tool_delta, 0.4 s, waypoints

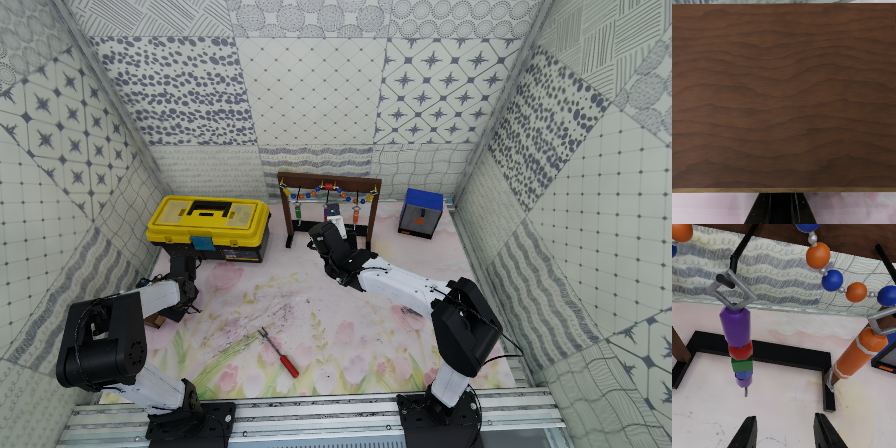R 19 663 521, 4 45 89, 99 -14 3, 35. L -479 847 370, -55 82 16, 28 0 96, 13. Camera 876, 1 77 64, 100 -2 0

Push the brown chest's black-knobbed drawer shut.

R453538484520475470501 L503502502498500502492
